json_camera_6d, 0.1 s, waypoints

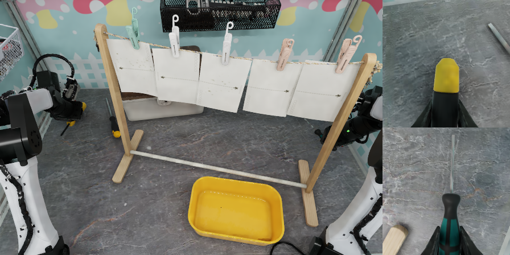R 453 44 820, -17 34 93, 94 -24 26, 25. L -440 -53 944, -1 12 99, 100 8 0, 30. Camera 698, 0 -67 -75
{"right": {"position": [0.453, 0.044, 0.820], "rotation": [-0.307, -0.911, 0.275, 0.937, -0.238, 0.255], "gripper": 0.025}, "left": {"position": [-0.440, -0.053, 0.944], "rotation": [0.084, -0.989, 0.123, 0.996, 0.084, -0.001], "gripper": 0.030}}

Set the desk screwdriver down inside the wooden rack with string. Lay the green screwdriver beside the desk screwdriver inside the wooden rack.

{"right": {"position": [0.455, 0.037, 0.817], "rotation": [-0.305, -0.915, 0.265, 0.940, -0.246, 0.235], "gripper": 0.000}, "left": {"position": [-0.443, -0.084, 0.924], "rotation": [0.094, -0.994, 0.049, 0.995, 0.095, 0.023], "gripper": 0.000}}
